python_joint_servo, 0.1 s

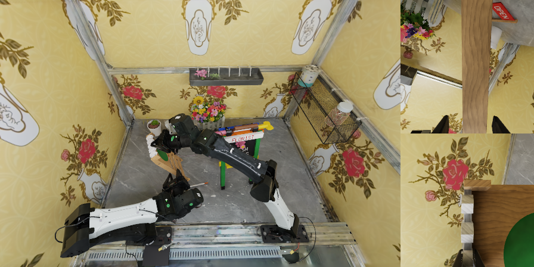R joints 58 128 138 -35 -18 70, 275 257 338, 18 90 -41, 10 -43 -90, 10. L joints -71 57 32 -33 -74 96, 213 186 199, 95 20 -23, -28 86 -43, 43. Camera -140 64 889, 65 0 -76, -1 -100 -1
right.servo_j([1.006, 2.238, 2.415, -0.607, -0.306, 1.227])
right.gripper.move(0.010)
left.servo_j([-1.237, 0.993, 0.561, -0.576, -1.298, 1.675])
left.gripper.move(0.043)

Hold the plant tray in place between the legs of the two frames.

right.servo_j([1.004, 2.232, 2.406, -0.589, -0.312, 1.217])
right.gripper.move(0.000)
left.servo_j([-1.327, 1.098, 0.668, -0.971, -1.352, 1.281])
left.gripper.move(0.044)
